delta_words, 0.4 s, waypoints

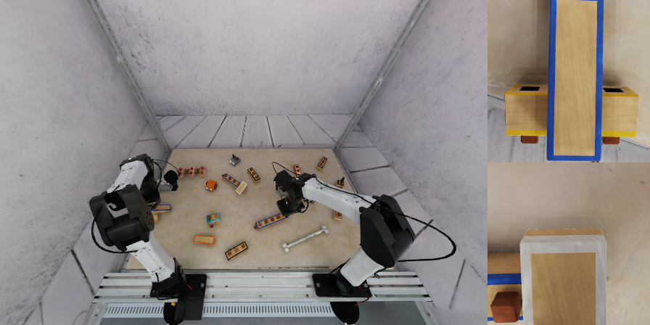R 199 710 307, 0 100 1, 94 0 34, 31. L -422 676 343, -23 96 -14, 49 -1 -87, 57. Camera 784, 0 76 65, 100 0 0

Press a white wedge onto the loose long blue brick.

R left 1 down 2 near 3 tipaway 0 close 31 L near 1 tipaway 0 open 1
